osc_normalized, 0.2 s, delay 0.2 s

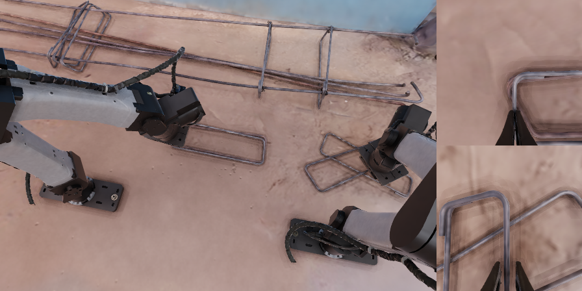R 210 -419 12, 18 -28 -94, -82 -57 1, 18. L 195 123 27, 31 3 -95, -7 -100 -5, 4. Camera -100 -58 713, 38 7 -92, 19 -98 0

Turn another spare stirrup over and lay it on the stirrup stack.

[-0.003, 0.002, -0.005, 0.000, 0.000, 0.000, 1.00, 0.000, 0.000, 0.000, 0.000, 0.000, 0.000, 0.59]
